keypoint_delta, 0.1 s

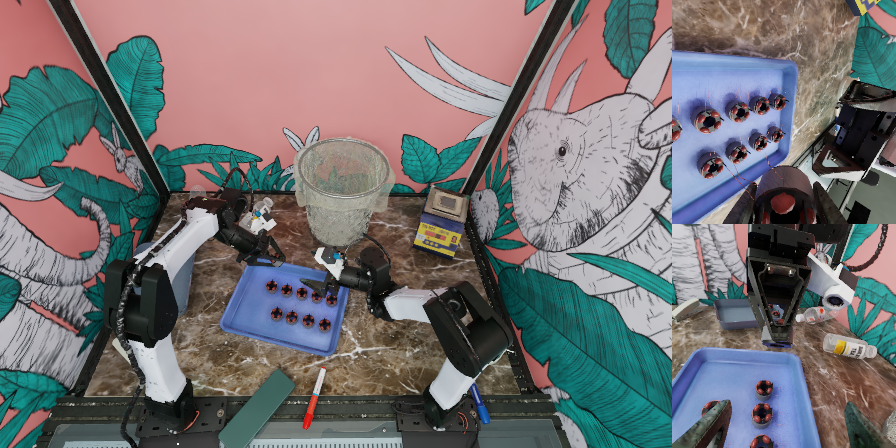R -41 732 446, -93 15 33, 31 -13 94, 80. L -131 723 459, 73 67 -9, 67 -74 -7, 35. Camera 900, 3 77 63, 100 -4 0

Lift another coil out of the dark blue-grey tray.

R500500500499501496501499504 L530485493501495512524479511
